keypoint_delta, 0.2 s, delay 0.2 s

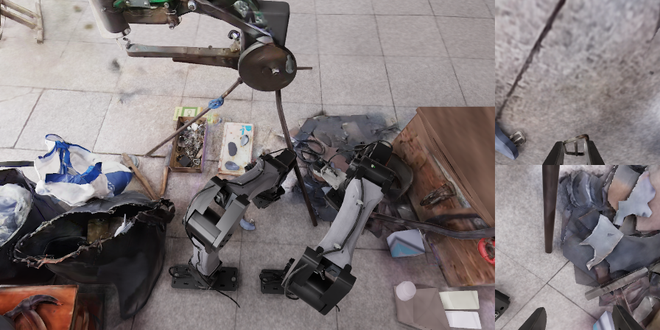R 270 773 302, 1 98 20, 74 -14 66, 57. L 69 923 341, -1 100 -1, 85 2 53, 20. Camera 965, 1 89 46, 100 -1 0

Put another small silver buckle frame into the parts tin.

R500500500497501497503499503 L497474497484501488519501510
